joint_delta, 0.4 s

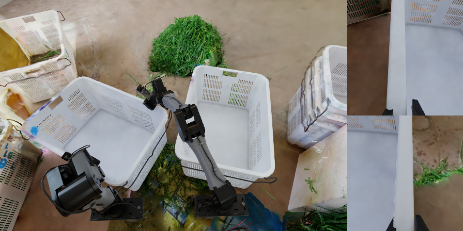R joints 25 162 134 -20 -25 -29, 574 133 334, 36 64 -68, 88 -47 3, 20. L joints 35 82 7 31 -12 -23, 197 401 359, 43 57 -69, 86 -49 13, 20. Camera -112 -24 1230, 55 -1 -84, -3 -100 -1

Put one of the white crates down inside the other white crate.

R498438457487499523480 L507315555297503526480
